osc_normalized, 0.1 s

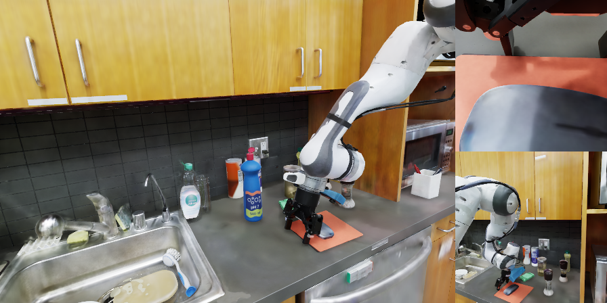R 493 144 2, 1 35 -94, 100 -4 0, 87. Camera -21 575 441, 90 -38 -21, -40 -91 -8

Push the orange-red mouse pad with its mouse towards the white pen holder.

[-0.001, -0.015, 0.000, 0.000, 0.000, 0.000, -1.00]
